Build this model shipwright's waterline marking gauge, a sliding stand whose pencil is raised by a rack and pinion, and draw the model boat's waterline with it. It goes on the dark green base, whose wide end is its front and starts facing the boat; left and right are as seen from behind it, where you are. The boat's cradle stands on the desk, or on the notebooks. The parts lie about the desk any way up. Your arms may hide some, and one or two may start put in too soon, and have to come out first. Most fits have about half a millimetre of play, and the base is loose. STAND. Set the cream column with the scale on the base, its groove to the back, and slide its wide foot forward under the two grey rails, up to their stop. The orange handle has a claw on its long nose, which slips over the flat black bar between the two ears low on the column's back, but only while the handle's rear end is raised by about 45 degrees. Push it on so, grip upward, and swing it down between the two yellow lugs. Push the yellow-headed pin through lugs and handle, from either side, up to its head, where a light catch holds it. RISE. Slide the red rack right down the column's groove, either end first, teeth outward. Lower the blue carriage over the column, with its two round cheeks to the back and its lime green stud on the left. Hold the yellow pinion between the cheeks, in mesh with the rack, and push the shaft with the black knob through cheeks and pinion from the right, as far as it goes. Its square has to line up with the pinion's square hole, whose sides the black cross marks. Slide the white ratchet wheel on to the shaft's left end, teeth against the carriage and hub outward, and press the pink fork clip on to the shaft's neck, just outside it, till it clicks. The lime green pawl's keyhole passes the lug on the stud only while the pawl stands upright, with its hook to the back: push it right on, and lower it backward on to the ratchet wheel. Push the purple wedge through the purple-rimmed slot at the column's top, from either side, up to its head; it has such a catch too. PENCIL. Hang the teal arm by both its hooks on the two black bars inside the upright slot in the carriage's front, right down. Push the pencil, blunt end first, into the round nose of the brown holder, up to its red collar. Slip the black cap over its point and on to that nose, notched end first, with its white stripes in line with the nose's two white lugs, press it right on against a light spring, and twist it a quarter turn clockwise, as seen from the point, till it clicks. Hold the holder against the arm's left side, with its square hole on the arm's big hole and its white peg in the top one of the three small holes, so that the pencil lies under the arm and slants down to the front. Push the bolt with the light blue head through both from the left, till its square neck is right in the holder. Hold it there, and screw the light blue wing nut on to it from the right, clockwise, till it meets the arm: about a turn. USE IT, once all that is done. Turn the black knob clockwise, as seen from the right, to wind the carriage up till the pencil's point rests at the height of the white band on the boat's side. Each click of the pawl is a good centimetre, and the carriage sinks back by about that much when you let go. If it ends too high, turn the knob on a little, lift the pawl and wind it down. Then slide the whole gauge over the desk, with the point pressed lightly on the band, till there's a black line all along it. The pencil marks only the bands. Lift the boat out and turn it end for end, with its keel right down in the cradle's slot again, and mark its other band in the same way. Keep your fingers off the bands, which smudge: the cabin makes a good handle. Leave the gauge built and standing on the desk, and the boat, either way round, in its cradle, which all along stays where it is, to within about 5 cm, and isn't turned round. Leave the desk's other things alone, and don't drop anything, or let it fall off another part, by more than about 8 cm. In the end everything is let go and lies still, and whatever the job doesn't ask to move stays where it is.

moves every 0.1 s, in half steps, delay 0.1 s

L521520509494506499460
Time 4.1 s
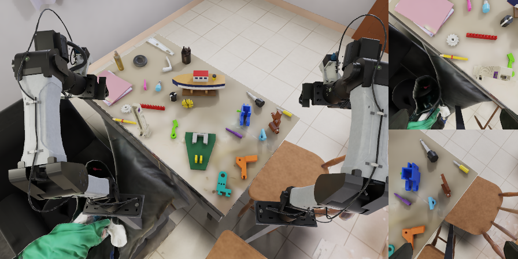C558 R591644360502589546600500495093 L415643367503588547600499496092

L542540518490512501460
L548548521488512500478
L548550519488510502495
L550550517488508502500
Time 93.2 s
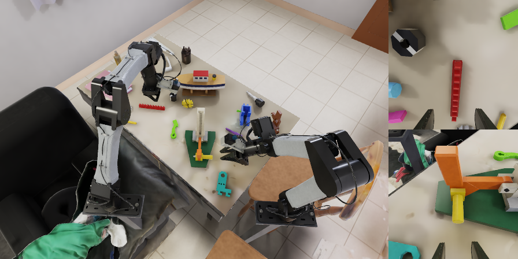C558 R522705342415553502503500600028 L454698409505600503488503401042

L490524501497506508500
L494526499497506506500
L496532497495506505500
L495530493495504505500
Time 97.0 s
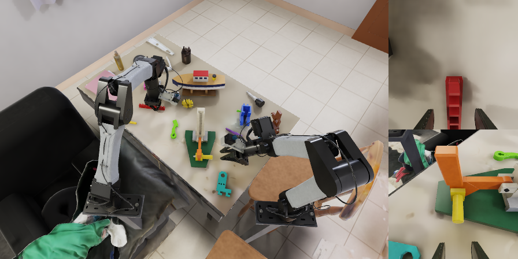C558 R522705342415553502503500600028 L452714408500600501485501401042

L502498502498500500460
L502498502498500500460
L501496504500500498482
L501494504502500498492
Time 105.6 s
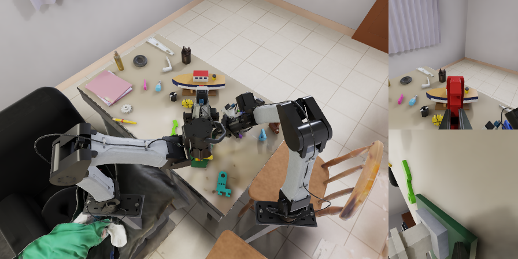C558 R516713373423564504564577497000 L502640363501499600600500499009

R505520491495500493500
R507520493495500493500 L499504504
R507520493495502493500 L499510508498502502492
R505520491495500493500 L499508508
R505520491495500493500 L501510508
R505520491495500493500 L503510510498504500492
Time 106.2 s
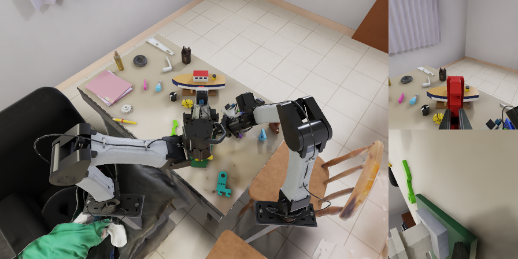C558 R516713373423564504564577497000 L502641363501500600600500499009

R507520493495500493500 L503510508
R507520493495502493500 L503506508
R505520493495500493500 L503504508
R505520491495500493500 L501502508
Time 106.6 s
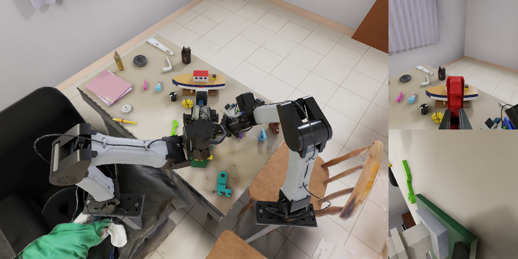C558 R516713373423564504564577497000 L502642363502500600600500498009

R505520491495500493500 L501502508
R507520491495500493500 L501502508
R507520493495500493500 L501502506
R505520491495500493500 L501500504
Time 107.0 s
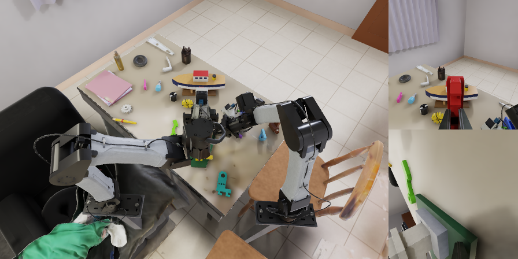C558 R516713373423564504564577497000 L502642364503500600600500497009

R505520491495500493500
R505520491495500493500
R507520493495500493500
R507520493495500493500
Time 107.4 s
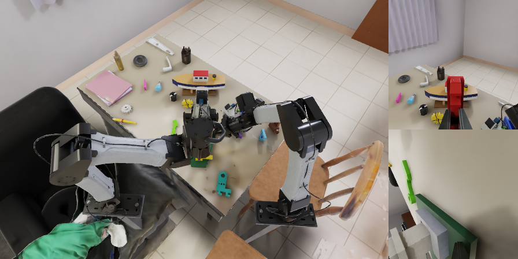C558 R516713373423564504564577497000 L502642364503501600600501497009

R505520491495500493500
R505520491495500493500 L500502500
R505520491495500493500 L500504500
R507520493495500493500 L500506500
R507520491495500493500 L500508500
R505520491495500493500 L500510500
R505520491495500493500 L500512500
R505520491495500493500 L502516500
R505520491495500493500 L502518502
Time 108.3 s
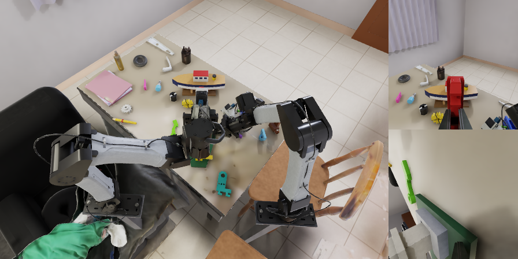C558 R516713373423564504564577497000 L502643364503500600600500497009

R505520491495500493500 L502522502
R507520493495502493500 L504524503
R507520493495502493500 L504522501
R507520491495500493500 L506520501
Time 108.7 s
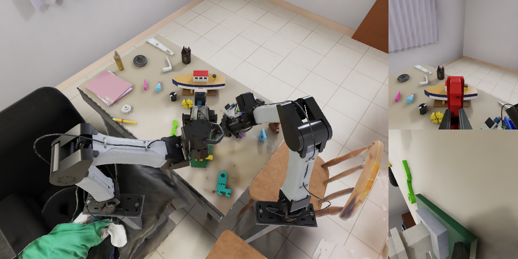C558 R516713373423564504564577497000 L501644364503500600600499497009

R505520491495500493500 L506520501
R505520491495500493500 L506520501
R505520491495500493500 L506520501
R507520493495500493500 L506520501
R507520493495502493500 L506520501
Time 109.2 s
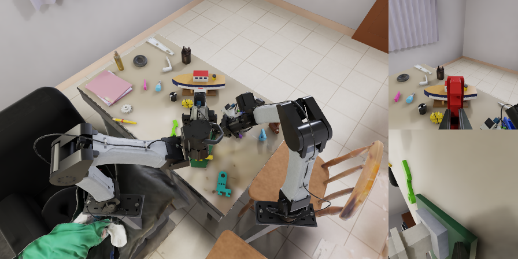C558 R516713373423564504564577497000 L501644364503500600600499497009

R505520491495500493500 L504514501
R505520491495500493500 L502504500
R505520491495500493500
R507520493495500493500
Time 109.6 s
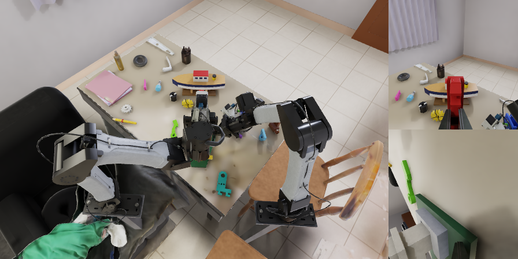C558 R516713373423564504564577497000 L502647364503501600600501497009

R507520493495500493500
R505520491495500493500
R505520491495500493500 L500526500500500500509
R505520491495500493500 L502556500498500502500
R505520491495500493500 L502580502497500508500
R507520491495500493500 L502588502497502508500
R507520493495502493500 L500580500
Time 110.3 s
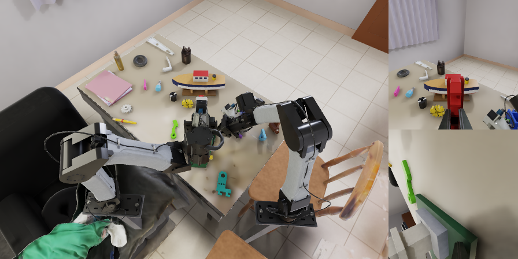C558 R516713373423564504564577497000 L502657364503501600600501497009

R505520491495500493500 L500574502
R505520491495500493500 L500574502
R505520491495500493500 L500570502
R507520491495500493500 L500554502
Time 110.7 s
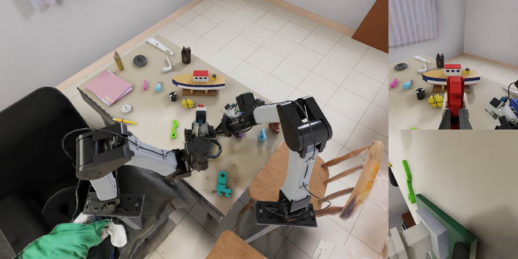C558 R516713373423564504564577497000 L502667364503501600600500497009

R507520493495500493500 L498550502
R505520493495500493500 L497544504
R505520491495500493500 L497538504
R505520491495500493500 L497534504
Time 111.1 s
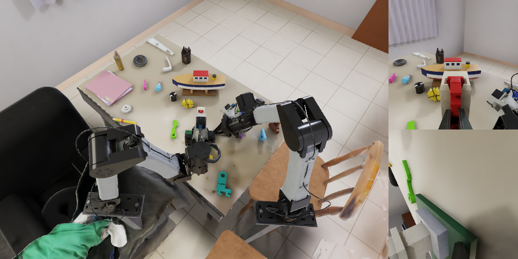C558 R516713373423564504564577497000 L502674364503501600600501497009

R505520493495500493500 L497528504498500502500
R507520493495500493500 L497524504
R507520493495502493500 L497522504
R505520493495500493500 L497526504
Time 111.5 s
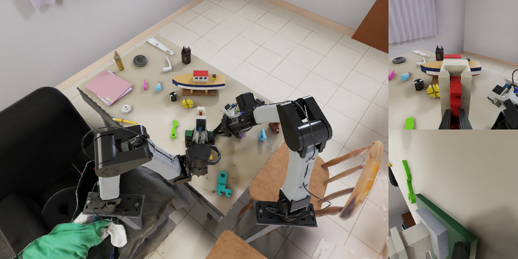C558 R516713373423564504564577497000 L502677364503501600600500497009

R505520491495500493500 L497528504
R505520493495500493500 L497524504
R505520493495500493500 L497518504
R505520493495500493500 L497518504
